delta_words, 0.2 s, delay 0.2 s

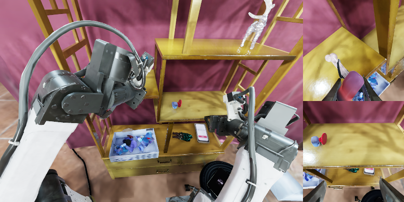R 275 343 327, -7 47 88, 100 -1 8, 82. L -42 224 351, 28 43 86, 81 38 -45, 31. Camera 724, 2 63 78, 100 -3 0

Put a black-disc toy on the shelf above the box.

R tipaway 0 open 1 L right 10 down 13 away 87 tipaway 1 ccw 9 tipright 9 close 3
